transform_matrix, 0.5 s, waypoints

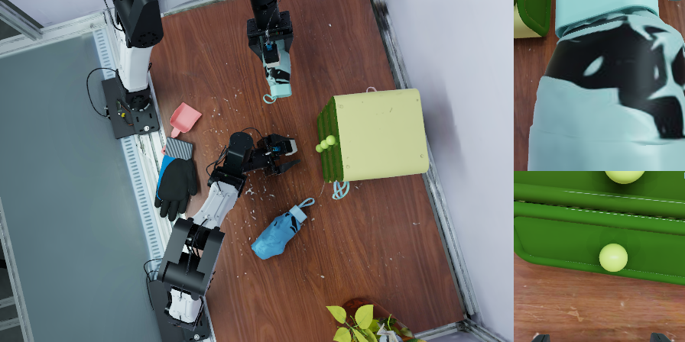R 388 42 47, 94 -1 -34, 0 -100 2, 54. L 394 283 147, 9 -53 -84, -97 13 -18, 54. Camera 269 -38 915, 1 6 -100, 97 -25 -1
right matrix: 0.343 -0.003 0.939 0.388 0.017 -1.000 -0.010 0.042 0.939 0.019 -0.343 0.047; gripper: 0.054
left matrix: -0.208 -0.974 0.087 0.394 -0.838 0.132 -0.530 0.283 0.505 -0.183 -0.844 0.147; gripper: 0.054

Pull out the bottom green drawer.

right matrix: 0.321 -0.048 0.946 0.395 0.001 -0.999 -0.051 0.037 0.947 0.017 -0.321 0.052
left matrix: -0.222 -0.971 0.093 0.399 -0.817 0.134 -0.560 0.279 0.531 -0.200 -0.823 0.148; gripper: 0.013
